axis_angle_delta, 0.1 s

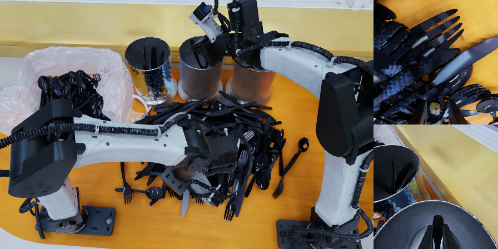R 468 22 158, 44 73 -52, 85 -53 -1, 11. L 120 45 29, 9 15 -98, -82 57 1, 25. Camera -97 -1 711, 48 5 -87, 7 -100 -2

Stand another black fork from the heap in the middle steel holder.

right position: -0.5 -0.1 0.2; rotation: -0.08 -0.42 0.90 0.4; gripper: 2.6
left position: 0.1 -0.2 -0.1; rotation: -0.98 -0.19 0.05 0.5; gripper: 0.0
